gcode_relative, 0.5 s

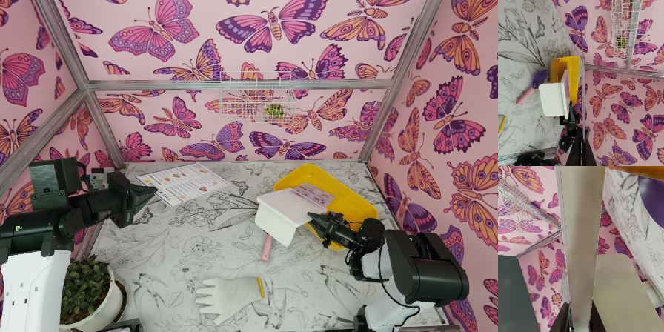R 314 -196 164, 60 80 -2, -41 29 -87, 12. L 248 222 396, 66 -62 -43, 33 -28 90, 0. Camera -130 25 852, 70 -4 -71, -4 -100 2

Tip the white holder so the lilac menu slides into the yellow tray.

T1 G91 G1 X7.9 Y3.7 Z-4.8 A0.0 B0.0 C0.0 S0.0
T2 G91 G1 X0.0 Y0.0 Z0.0 A0.0 B0.0 C0.0 S0.0
